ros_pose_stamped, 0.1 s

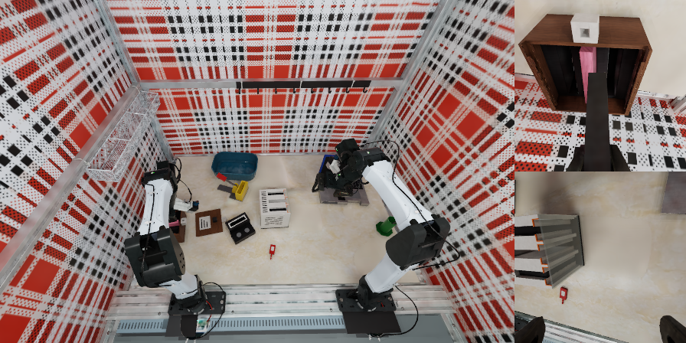R 330 -181 225, 17 33 -93, 0 -94 -34, 90. L 269 440 176, 2 37 -93, -99 -14 -8, 15. Camera -138 87 896, 65 -1 -76, -1 -100 0
right_pose: {position: {x: 0.3295, y: -0.1812, z: 0.2254}, orientation: {x: -0.982, y: 0.017, z: -0.085, w: 0.170}}
right_gripper: {position: 0.0903}
left_pose: {position: {x: 0.2691, y: 0.4400, z: 0.1755}, orientation: {x: -0.746, y: 0.638, z: 0.115, w: 0.152}}
left_gripper: {position: 0.0152}

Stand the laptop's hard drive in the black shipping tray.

right_pose: {position: {x: 0.3293, y: -0.1811, z: 0.2255}, orientation: {x: -0.982, y: 0.016, z: -0.086, w: 0.171}}
right_gripper: {position: 0.0908}
left_pose: {position: {x: 0.2556, y: 0.4440, z: 0.1685}, orientation: {x: -0.740, y: 0.642, z: 0.150, w: 0.133}}
left_gripper: {position: 0.0000}
